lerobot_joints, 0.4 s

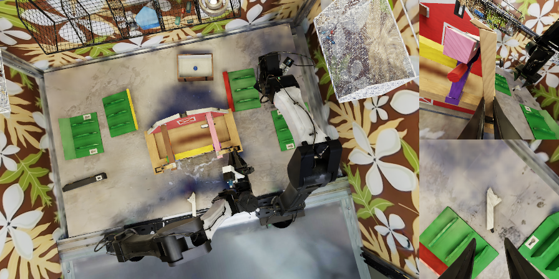R joints -2 120 92 -45 16 45, 464 -360 64, 25 -29 -92, -74 -67 0, 44. L joints -81 143 82 65 -85 -23, 244 -159 105, 100 5 -1, 5 -89 45, 13. Camera 248 -70 867, 8 -2 -100, -21 -98 0
{"right_j1.pos": -1.9, "right_j2.pos": 120.3, "right_j3.pos": 92.0, "right_j4.pos": -44.9, "right_j5.pos": 16.1, "right_j6.pos": 44.5, "right_grip.pos": 48, "left_j1.pos": -80.8, "left_j2.pos": 143.2, "left_j3.pos": 82.2, "left_j4.pos": 65.1, "left_j5.pos": -84.9, "left_j6.pos": -22.5, "left_grip.pos": 14}

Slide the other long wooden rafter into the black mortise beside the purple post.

{"right_j1.pos": -1.9, "right_j2.pos": 120.2, "right_j3.pos": 92.0, "right_j4.pos": -44.9, "right_j5.pos": 16.1, "right_j6.pos": 44.5, "right_grip.pos": 47, "left_j1.pos": -80.8, "left_j2.pos": 144.2, "left_j3.pos": 83.1, "left_j4.pos": 64.6, "left_j5.pos": -83.9, "left_j6.pos": -23.2, "left_grip.pos": 0}
